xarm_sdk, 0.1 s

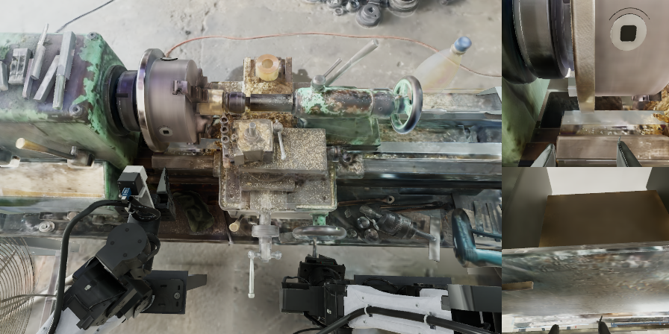R 90 -105 890, 48 1 -88, 4 100 3, 22. L 241 252 1103, 97 0 -23, 0 -100 1, 39. Camera 63 45 1709, 31 2 -95, 2 -100 -1
right.set_servo_cartesian([89.6, -104.9, 889.9, 177.9, 28.8, 176.9])
right.set_gripper_position(203)
left.set_servo_cartesian([240.5, 251.9, 1103.1, 178.5, -76.7, 1.6])
left.set_gripper_position(360)

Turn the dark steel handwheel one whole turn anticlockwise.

right.set_servo_cartesian([91.3, -163.4, 893.9, 203.4, 28.0, 189.1])
right.set_gripper_position(201)
left.set_servo_cartesian([240.5, 252.0, 1103.0, 178.5, -76.7, 1.6])
left.set_gripper_position(371)
